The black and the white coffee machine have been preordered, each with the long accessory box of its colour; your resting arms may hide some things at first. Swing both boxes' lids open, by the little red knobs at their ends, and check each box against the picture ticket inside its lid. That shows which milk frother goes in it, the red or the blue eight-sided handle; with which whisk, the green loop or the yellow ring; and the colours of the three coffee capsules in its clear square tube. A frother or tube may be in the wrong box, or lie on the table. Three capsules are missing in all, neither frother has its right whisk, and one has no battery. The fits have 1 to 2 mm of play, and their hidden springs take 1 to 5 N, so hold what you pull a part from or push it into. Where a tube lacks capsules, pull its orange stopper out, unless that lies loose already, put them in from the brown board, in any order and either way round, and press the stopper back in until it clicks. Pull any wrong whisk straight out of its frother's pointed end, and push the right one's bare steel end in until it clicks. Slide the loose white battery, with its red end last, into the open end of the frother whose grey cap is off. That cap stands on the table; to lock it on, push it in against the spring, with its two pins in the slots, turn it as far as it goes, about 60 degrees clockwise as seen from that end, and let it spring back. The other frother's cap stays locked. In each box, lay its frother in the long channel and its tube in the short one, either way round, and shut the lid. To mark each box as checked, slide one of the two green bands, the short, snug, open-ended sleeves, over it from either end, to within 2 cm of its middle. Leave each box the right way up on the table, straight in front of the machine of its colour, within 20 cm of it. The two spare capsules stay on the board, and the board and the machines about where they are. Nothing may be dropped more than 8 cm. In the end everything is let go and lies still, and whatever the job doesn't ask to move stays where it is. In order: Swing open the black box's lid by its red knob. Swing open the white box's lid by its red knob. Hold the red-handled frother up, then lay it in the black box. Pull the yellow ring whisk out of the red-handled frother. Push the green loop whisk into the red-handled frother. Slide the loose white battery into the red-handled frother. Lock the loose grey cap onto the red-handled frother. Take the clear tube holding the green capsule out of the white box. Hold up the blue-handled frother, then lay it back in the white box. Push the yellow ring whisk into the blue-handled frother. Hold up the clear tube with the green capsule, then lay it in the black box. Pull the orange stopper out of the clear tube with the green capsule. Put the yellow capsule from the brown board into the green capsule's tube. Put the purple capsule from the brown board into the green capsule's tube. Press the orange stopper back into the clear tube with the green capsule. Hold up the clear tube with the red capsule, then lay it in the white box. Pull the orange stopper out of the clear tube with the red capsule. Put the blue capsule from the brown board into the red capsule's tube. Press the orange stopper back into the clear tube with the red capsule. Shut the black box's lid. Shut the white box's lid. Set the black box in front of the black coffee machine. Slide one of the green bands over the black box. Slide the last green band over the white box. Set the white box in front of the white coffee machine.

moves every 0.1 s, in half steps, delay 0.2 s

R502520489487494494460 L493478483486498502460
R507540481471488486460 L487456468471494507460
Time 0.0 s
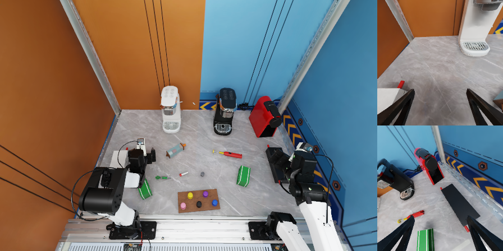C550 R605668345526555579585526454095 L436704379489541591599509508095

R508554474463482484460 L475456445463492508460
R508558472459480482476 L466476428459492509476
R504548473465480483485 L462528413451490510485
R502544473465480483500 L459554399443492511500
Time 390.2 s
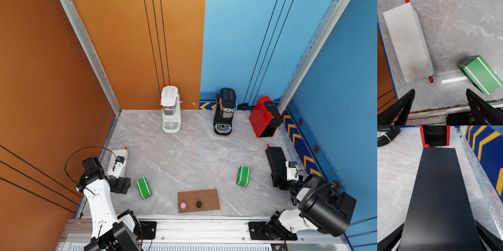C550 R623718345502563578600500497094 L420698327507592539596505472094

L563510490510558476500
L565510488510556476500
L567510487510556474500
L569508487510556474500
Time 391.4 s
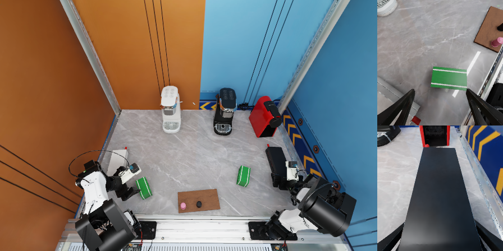C550 R623718345502563578600500497094 L438699326552578533551502414094

L530516485499512484500
L524516488500506486500
L522520488498504486500
L520520489496502486500
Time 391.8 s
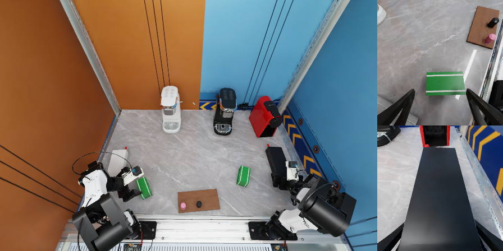C550 R623718345502563578600500497094 L440702325557576530544503410094

L519514491496502486500
L519508491496500488500
L518502489496500488500
L520502487496500486500
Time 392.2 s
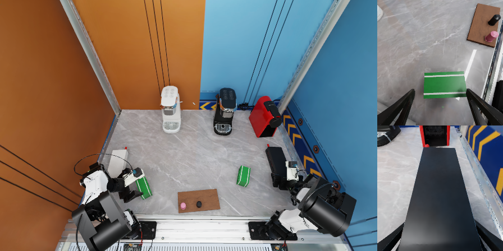C550 R623718345502563578600500497094 L440704326558576530543503410094

L520500487496500486500
L520500487496500486500
L518500487494500489500
L515500490494500491500
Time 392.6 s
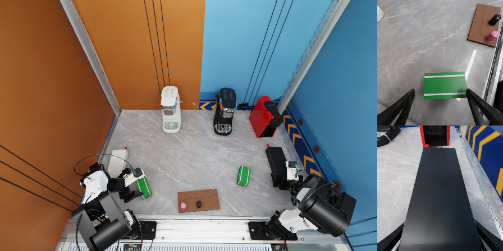C550 R623718345502563578600500497094 L441704325559575530543503410094

L511500492495500493500
L507500493
L503500495
hold
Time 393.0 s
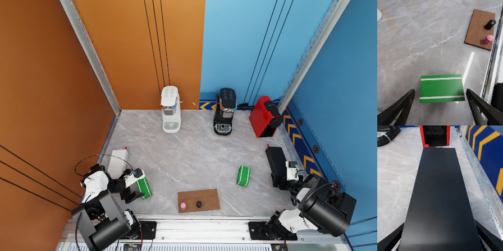C550 R623718345502563578600500497094 L443704324562573529543499410094

hold
hold
hold
R500500500500500500460 L498504500500496502500
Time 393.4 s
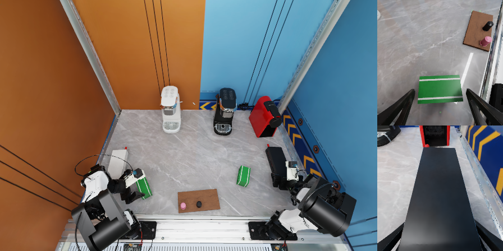C550 R623718345502563578600500497094 L443704324562573528543499410094

R500500500500500500460 L498510498500492502500
R502500500500502500460 L496516499500490502500
R502500500500502500460 L493518505503490504500
R502476500500500500460 L489522508503492504500
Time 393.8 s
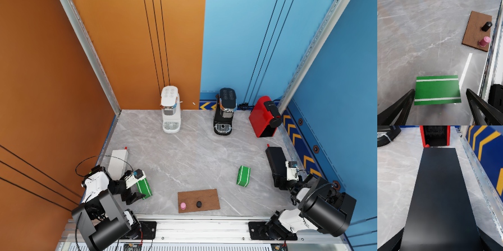C550 R623718345502563578600500498081 L444705323563572529544498410094

R502450500 L489530506501494506500
R502432502 L488536502497496507500
R508422509 L489538496493498507500
R513418520509498494490 L490540489489498506500
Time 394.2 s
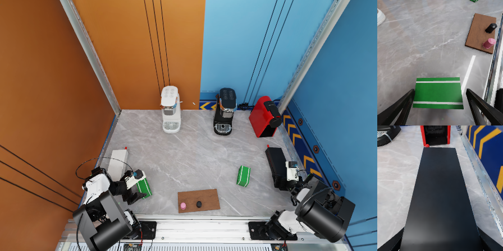C550 R621716342501566575600502496081 L444706325563570535546503411094

R519426527515498492490 L494534485487498506500
R521424531518496489490 L497536478483498507500
R522424535520496487490 L498536474481498507500
R524418539522496486490 L499538470479498505500
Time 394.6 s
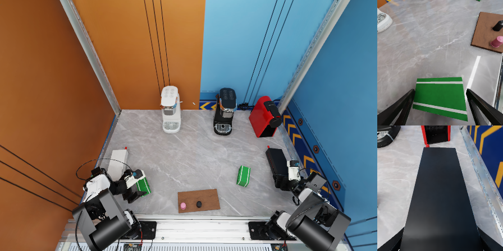C550 R619712340499571571600506495081 L443707328562568539547507412094

R529412542524496484490 L499538468477498506500
R529412544526494484490 L499540468477498506500
R527412542526494484490 L497542468475498508500
R525414541526494484490 L497542468475498508500
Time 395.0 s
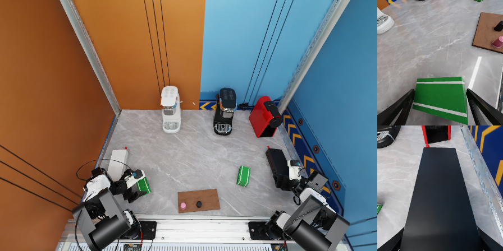C550 R620710340499571570600506494081 L443707328563567540547508412094

R525418541526494484490 L495542468475500508500
R527422542526494484490 L495542468475500510500
R527426542526494484490 L495540468475500510500
R527428542526494484490 L493542467475500510500
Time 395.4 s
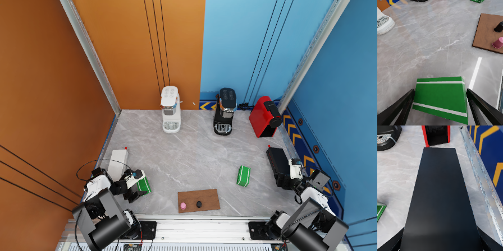C550 R619708340499572570600507494081 L443707328563566540547508412094

R527430542527494481490 L493542467475500510500
R527428544527494481490 L493540467476500512500
R525432541527494481490 L493542467476500512500
R520446535524494486490 L493542467476500512500
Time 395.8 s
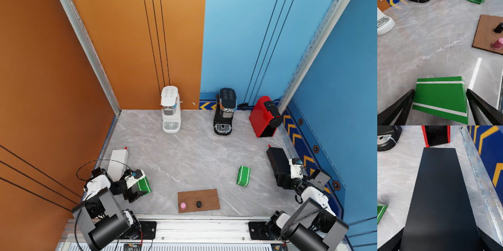C550 R621705341501570571600505494081 L443707329564566540548508412095

R510464525519496491490 L495542466476500512500
R505482515511496494490 L495542466476500512500
R503492508506498497490 L493542467476500512500
L493542467476500512500
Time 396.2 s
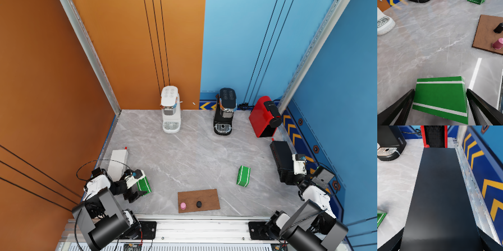C550 R623699345502564577600500497081 L443707329564565540548508412095

L493542467476500512500
L493542467476500512500
R500504498 L493542467476500512500
R500504498 L493542467476500512500
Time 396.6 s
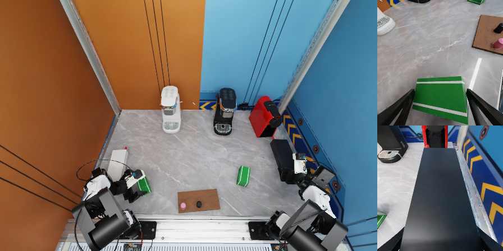C550 R623699345502563578600499498081 L443707329564565541548508412095

R500504498 L493542467476500512500
R500504498 L493536467476500512500
R500504498 L493528467476500512500
R500504498 L493522467476500512500
R500504498 L495518466473500510500
R500504498 L495510466473500510500
R500504498 L495504466473500510500
R500504498 L493500471475500510500
R500504498 L492496477479500509500
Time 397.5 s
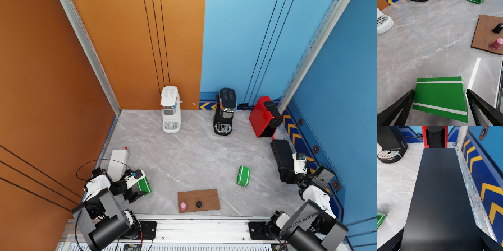C550 R623699345502562578600499498081 L444707327564567538547505412095

R500504498 L491494481482498511500
R500504498 L490490485485498510500
R500504498 L489490492491500509500
R500504498 L488490498495500509500
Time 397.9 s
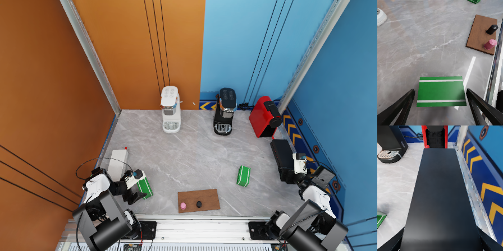C550 R623699345502562578600499498081 L444706324563570533547499412095

R500504498 L488494502497500509500
R500504498 L488496502497500509500
R500504498 L486496504500500510500
R500504498 L486496504500500510500
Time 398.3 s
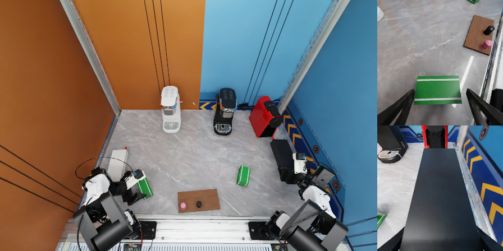C550 R623699345502562578600499498081 L444705323563571532547497412095

R500504498 L488498504499500508500
R500504498 L492500503
R500504498
R500504498
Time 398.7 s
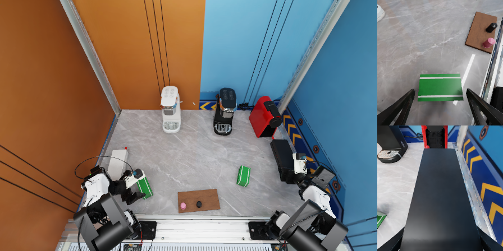C550 R623699345502563578600499497081 L443705324560573532547499412095

hold
hold
hold
hold
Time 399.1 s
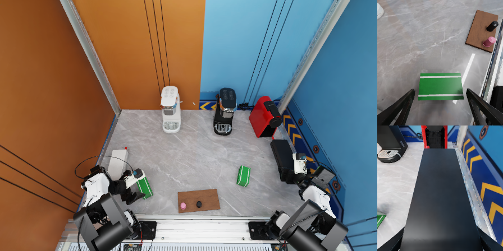C550 R623699345502563578600500497081 L443705324560574531547499412095

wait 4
L500502500
L500506502
L500508502
L500512502
L500514500
L502516500
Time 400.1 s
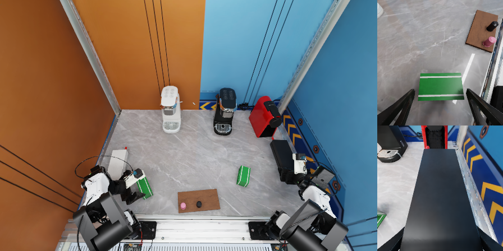C550 R623699345502563578600500497081 L442705324560574531547499412095

L504522497
L506526497500496498500
L505530495
L505536495
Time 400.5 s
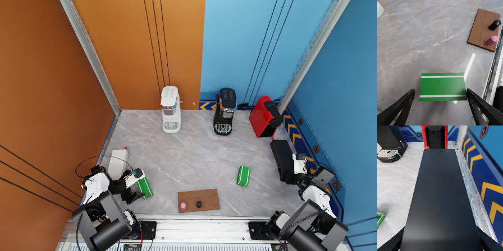C550 R623699345502563578600500497081 L443706325561573532548498413095

L501536496
L497542494501500508500
L493546493500502510500
L492552491500504512500
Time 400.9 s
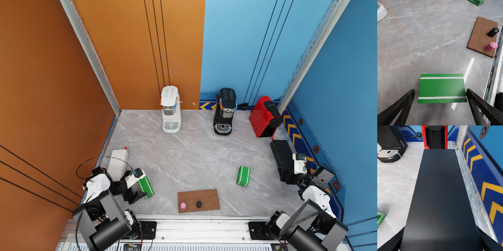C550 R623699345502563578600500497081 L445706325564569534551496414095

L488552490499506516500
L484550490501506520500
L487528496502504514500
L494516499504504510500
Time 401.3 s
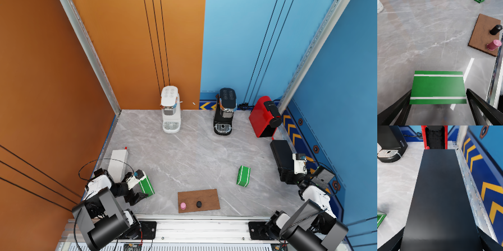C550 R623699345502563578600500497081 L444711324562571533550496414095

L497512496501502506500
L501510494
L501508494
L501504496
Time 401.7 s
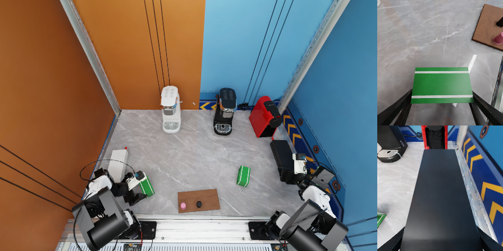C550 R623699345502563578600500497081 L443713325560573533550498413095

hold
hold
hold
hold
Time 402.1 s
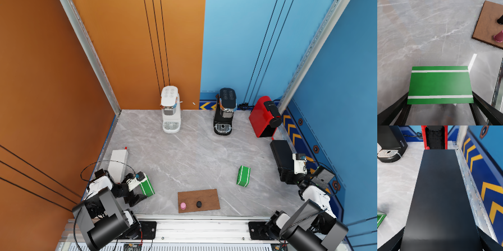C550 R623699345502563578600500497081 L443713324559574533549499413095

hold
L504500501
L507500503
L507498505
L507498507500496498500
L508498509500494498500
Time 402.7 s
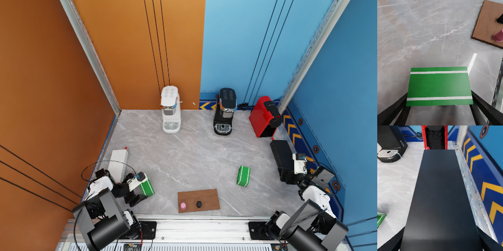C550 R623699345502563578600500497081 L444713324559574532548500412095

L509498509500492498500
L506498509500494498500
L503498508499494496500
L499498506499494496500
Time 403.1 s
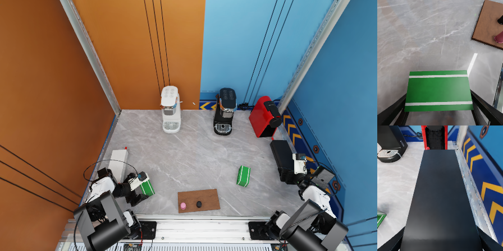C550 R623699345502563578600500497081 L445713325558574533549501413095

L501498504
L501498504
L501498504
L501498504
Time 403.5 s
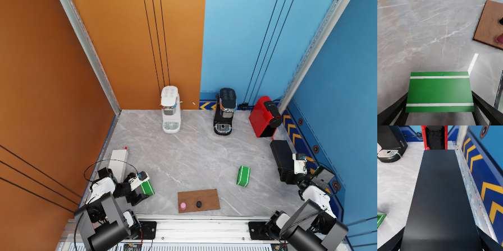C550 R623699345502563578600500497081 L445713325558574534550500413095

hold
L502498502
L502498502
L502498502
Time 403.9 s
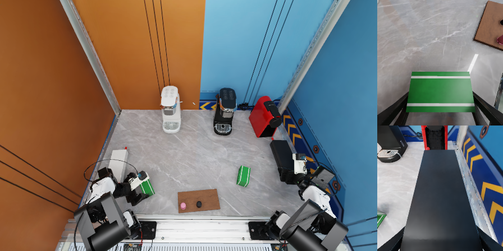C550 R623699345502563578600500497081 L445714325558574534551500414095

hold
hold
hold
R473496506500484500490 L500500500500502500460
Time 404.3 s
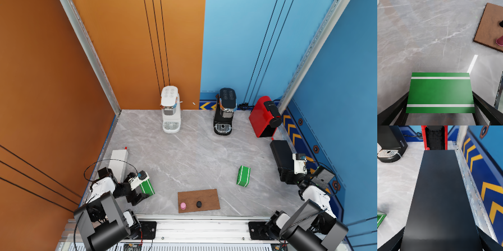C550 R623699345502563578600500497081 L445713326559573534551499414095

R446492515500466500490 L500500500500502500460
R420488521500452500490 L500500500500500500460
R407482525501442504490 L500500498498500502460
R405472527505438503490 L500472500498500502460
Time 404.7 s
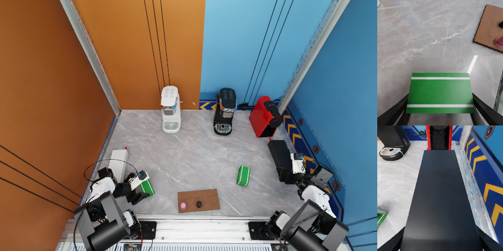C550 R616700346493565576599499510081 L445713326560573534551499414088

R407466529507438503490 L500444500
R411468525507442505490 L505416505
R412472518505444507490 L511404508498502502490
R423476512503452508490 L520416501494502499490
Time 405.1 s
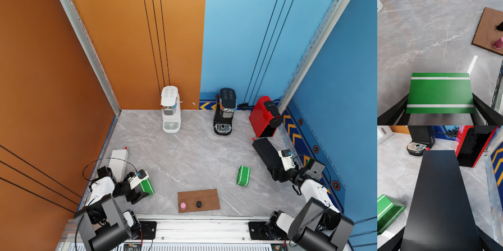C550 R606699350475564572594498534081 L445707327558573536551502414088

R427478510503454508490 L529424501489504498490
R429478509504456510490 L536426508488504500490
R426476508502456510490 L539424516490506502490
R424478508502454512490 L548440531493506505490
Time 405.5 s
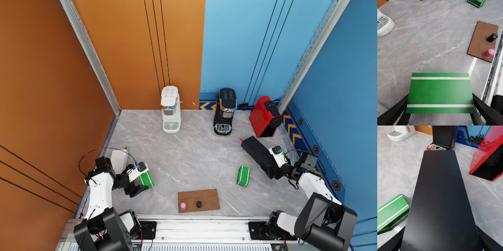C550 R596698354460565565584496555081 L450693330561573532545502411088

R422478506500454512490 L553460540493508507490
R424480504500454514490 L558476547493508509490
R423482500498454514490 L553486562496506511490
R423482498498454514490 L552488573502504512490
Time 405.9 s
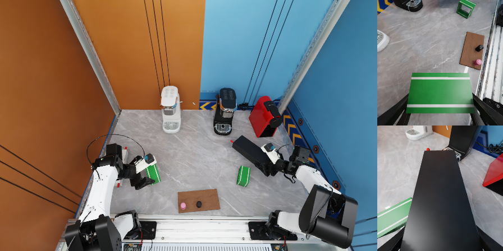C550 R589697356450565558573495568081 L460687333563574523536498407088

R423482498499454516490 L553488581506506511490
R438482492497466517490 L533488564508500511490
R440482489495466517490 L535486567510502511490
R435484488495464517490 L541486568512504510490
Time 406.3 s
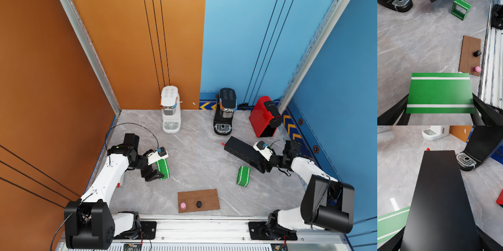C550 R581698360441565547558494581081 L470687341562577514529494405088

R426484492493458517490 L559486576510510511490
R421486488491456520490 L563490579509512509490
R422486484491456520490 L564492581511512508490
R424486482489456520490 L561496579511512508490
